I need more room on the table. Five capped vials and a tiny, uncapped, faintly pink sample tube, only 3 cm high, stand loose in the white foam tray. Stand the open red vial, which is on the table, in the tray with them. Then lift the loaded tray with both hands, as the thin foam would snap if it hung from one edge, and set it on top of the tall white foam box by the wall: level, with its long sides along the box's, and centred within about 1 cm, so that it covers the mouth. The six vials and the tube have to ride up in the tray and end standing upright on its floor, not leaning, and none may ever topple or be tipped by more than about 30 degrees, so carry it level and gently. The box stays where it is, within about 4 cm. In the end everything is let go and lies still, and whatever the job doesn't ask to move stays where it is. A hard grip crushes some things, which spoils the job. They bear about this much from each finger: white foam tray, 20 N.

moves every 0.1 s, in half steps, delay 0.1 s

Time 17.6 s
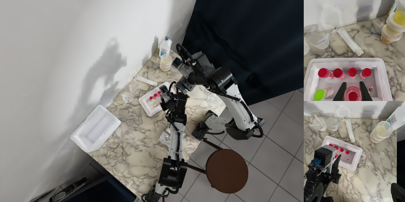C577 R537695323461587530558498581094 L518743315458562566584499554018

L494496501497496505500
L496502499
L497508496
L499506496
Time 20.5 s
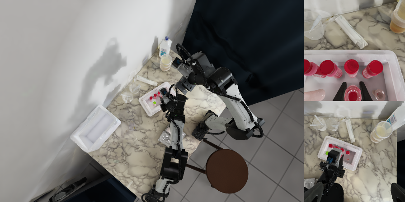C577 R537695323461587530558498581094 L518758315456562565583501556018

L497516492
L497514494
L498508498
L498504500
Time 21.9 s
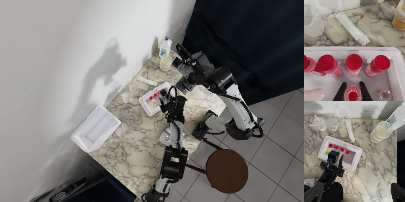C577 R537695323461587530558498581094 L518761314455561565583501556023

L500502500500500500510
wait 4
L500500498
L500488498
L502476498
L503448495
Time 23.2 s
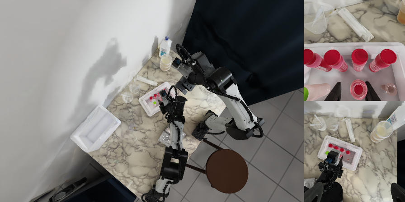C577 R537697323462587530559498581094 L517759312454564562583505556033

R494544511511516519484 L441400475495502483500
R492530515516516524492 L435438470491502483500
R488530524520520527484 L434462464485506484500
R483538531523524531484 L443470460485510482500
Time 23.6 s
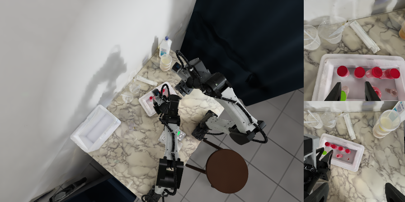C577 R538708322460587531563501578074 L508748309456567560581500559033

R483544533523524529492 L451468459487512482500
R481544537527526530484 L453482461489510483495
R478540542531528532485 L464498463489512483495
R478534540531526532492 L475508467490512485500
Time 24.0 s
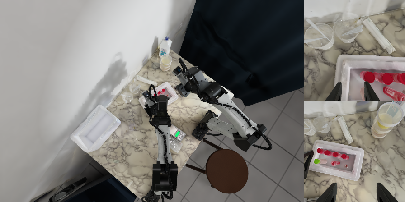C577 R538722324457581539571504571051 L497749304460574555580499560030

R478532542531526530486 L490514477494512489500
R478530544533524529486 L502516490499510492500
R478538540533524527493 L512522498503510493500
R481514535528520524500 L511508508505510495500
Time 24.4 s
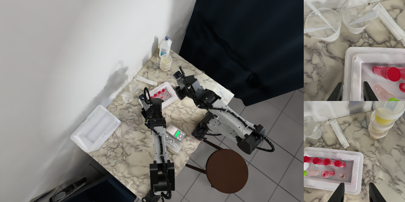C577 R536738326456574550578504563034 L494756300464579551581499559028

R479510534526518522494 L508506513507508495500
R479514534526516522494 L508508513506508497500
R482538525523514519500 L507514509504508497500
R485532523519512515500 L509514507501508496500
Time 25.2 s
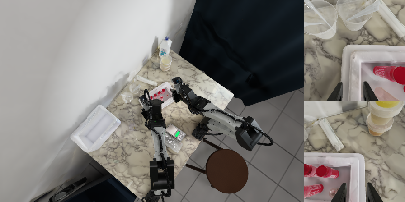C577 R534753328454566559582505557028 L495760300465578553581497558028

R486506514512506510500 L507496505502506498500
R488500514511506508500 L507496505502506498500
R490494514511504508500 L505496505502506498500
R492494513511504506500 L505496503
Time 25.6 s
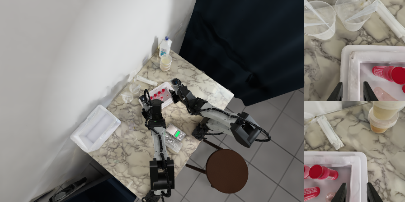C577 R533757328454565560582506557028 L495759301466577553582497557028

R494498511509504507500 L502496502
R495504509509504505500 L500496502
R495506509507504505500 L500496500
R495498509509504505500 L498496500
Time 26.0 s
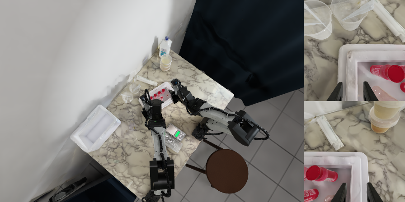C577 R533759328453564561582506557028 L496760301468578554583496555028

R494492511509504505500 L498496500
R496486511509504505500 L498496500
R495488509507504503500 L498496500
R497490509507504503500 L498496500
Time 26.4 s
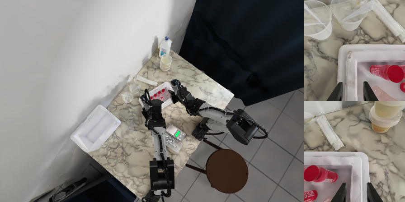C577 R532760328453563561582506557028 L496759301468578554583496555028

R497490509507504503500 L498496500
R499492506505504503500
R499496504
hold
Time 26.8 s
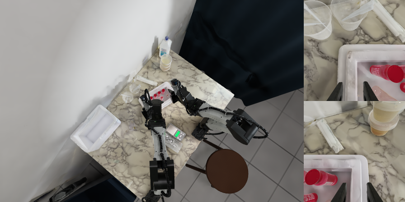C577 R532759329453561563583506556028 L496759301468578554583496555028

hold
hold
hold
hold
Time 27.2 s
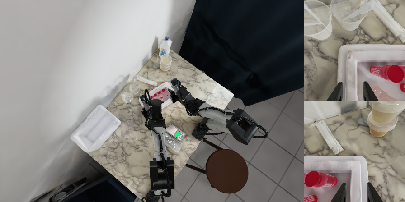C577 R532758330453561564583506555028 L496759301468578554583496555028

R500506500 L496502501
R500510500 L496506503
R500516500 L494512503
R498516500 L497518505
R496510503 L498520502
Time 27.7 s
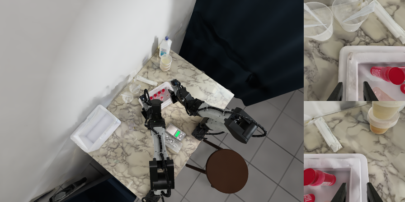C577 R532761329454562563583505555028 L495759302467577555583495556028

R496506503 L500528500
R495506505 L501536496
R496506503 L501538496
R496508503 L501542496494502499500
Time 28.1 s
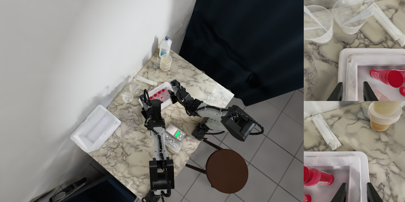C577 R532764329454562563583505555028 L495759302467576556583495556028

R496506503 L501542496494502499500
R496502503 L501538496494502499500
R496500503 L501534496494502499500
R496496503 L504530497494502499500
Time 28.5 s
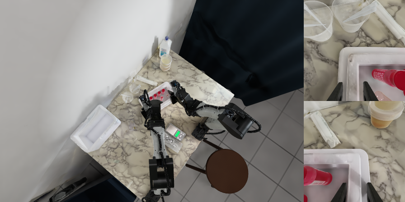C577 R532765329454562563583505555028 L495761302467576556583495556028

R496496503 L503528495
L503528495494502499500
L503524495
L504514497
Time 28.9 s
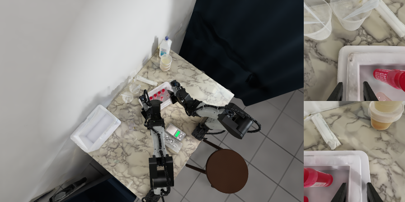C577 R532765330453561564583505555028 L495763302467577555583495556028

L502506500
hold
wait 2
R496500501500500500492 L502502500500500500492
R494502501500500500492 L502504500500500500492
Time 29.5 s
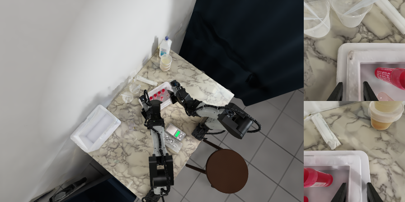C577 R532765330453561564583505555026 L495765302468578554583496555027

R494500501500500500490 L502504500500500500490
R496496501502500502494 L502504500500500500493
R498496502
R498496502 L502504498
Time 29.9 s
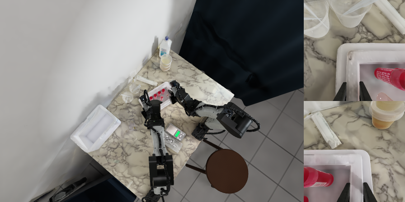C577 R532765329453562563583505556018 L495765302468578554583495555017

R498496502 L502504498
R498496502
R498492502 L502498498
R496486501 L499494496
R496474501500498500500 L499480496500496500500
R496460501 L499466496
R494438503500496500500 L499444494
R491422505500494502500 L497422492498492500500
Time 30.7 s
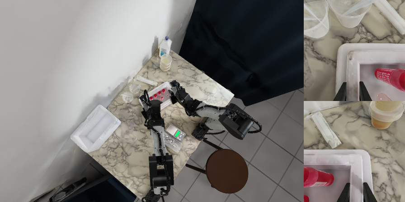C577 R532763329454563563583505556018 L495764302469578555583495555017

R487406506503492504507 L496398490500490502500
R484398504501488506500 L496382490500488502500
R484392504501486504500 L496374486501486504500
R486394502499486504500 L500370484501486504500
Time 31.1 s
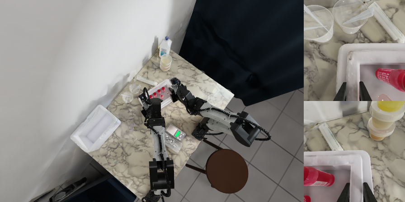C577 R531750331453561564582503557018 L495754303468578554582494557017

R488394498496484503500 L501372480499486504500
R489394496496484503500 L503370477498486502500
R491392493496484503500 L504368475500486502500
R491392491497486505500 L506368471500486502500
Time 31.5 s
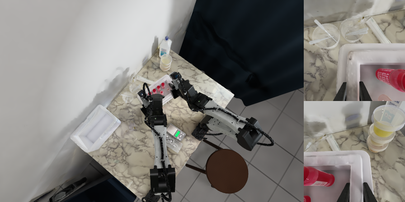C577 R530738332451561562580503560018 L495742303465578552579495561017

R486392486497486505500 L500368464500488502500
R481392483497488505500 L496368458500488502500
R470398474497490507500 L482376448500490502500
R457406468497492507500 L470384436500490502500
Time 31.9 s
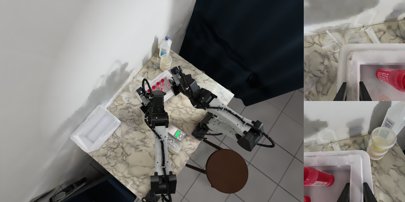C577 R528722333449561561578502563018 L494726302462578550576496564017

R439426457497492507500 L454404426498490500500
R430436454497494507500 L450416425498494500500
R428450450497496507500 L446432425
R428458452497498507500 L445440430504500499500
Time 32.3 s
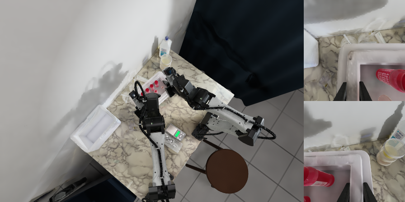C577 R518715327446562557574503567018 L486718294459579546572498569017

R452466467499500506500 L468452448
R454476467499500504500 L470462450506504497500
R452478465499500504500 L462466449506504497500
R457476470 L471464456506504499500
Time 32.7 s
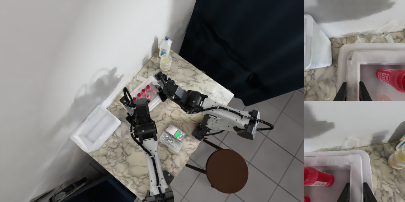C577 R508714320444562555572504569018 L477716286458579544571499571017

R448472467501500506500 L465460455508506501500
R444468466501500508500 L459458456510504502500
R451468471503500508500 L466458461510504502500
R447470470501498508500 L461458459510506502500
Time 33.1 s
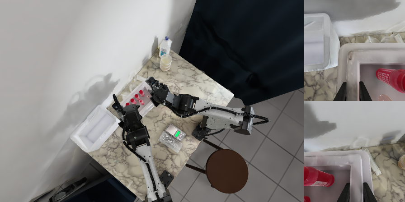C577 R499714314443563553571504571018 L469717279458581542569499572017

R442468466501500508500 L457458458512506502500
R447468474501498508500 L464456463513504504500
R443470468501498508500 L461456459511504504500
R442470466501500508500 L457454460513506504500
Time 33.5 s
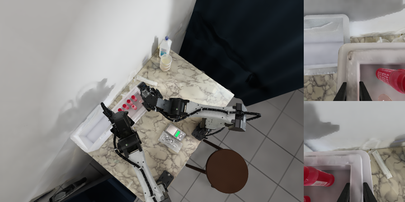C577 R490715308442563552569504573018 L460717273458581541568498573017

R451468473501500506500 L465454467513506504500
R444472468501500506500 L462456461511504504500
R444472466501500506500 L460456462511504506500
R455472472 L469456468511506506500
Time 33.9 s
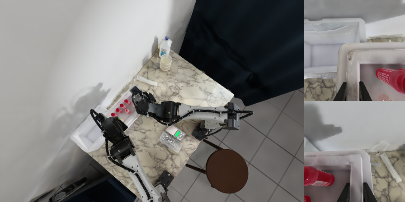C577 R480714302441562551567504574018 L451717267458581541567498574017

R448474467 L464458461511504506500
R446474464501500504500 L459458460511504506500
R453474471 L469456468513506506500
R448476467499500504500 L464458465511506506500
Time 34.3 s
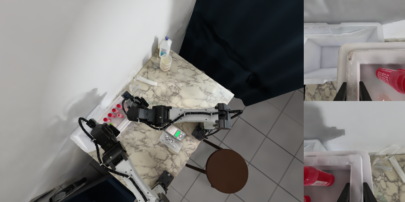C577 R470714296439562550565503576018 L442717259457581540565498576017

R448476467499500504500 L460458464511506506500
R456476474 L469458472511506506500
R451480469 L463460469509506507500
R449480469498502502500 L457460470511506504500
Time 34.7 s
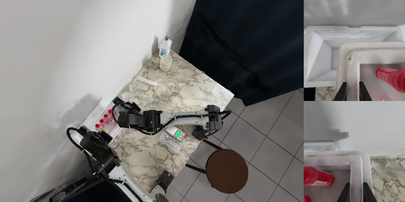C577 R462714290438562548563504578018 L435717253455580539563498577017

R456478476 L466460479511508504500
R452482475 L460464478509506505500
R458484478500504502500 L461466482509506505500
R461482482 L465464485509506505500
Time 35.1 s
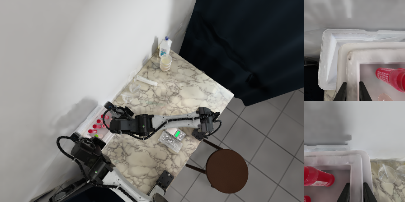C577 R454713285437562546561504579018 L428716247454580539561497579017

R463488483 L466468489509506503500
R468490491500504502500 L471470496509506503500
R469492495 L472470500509506503500
R477492497 L480472501509504503500
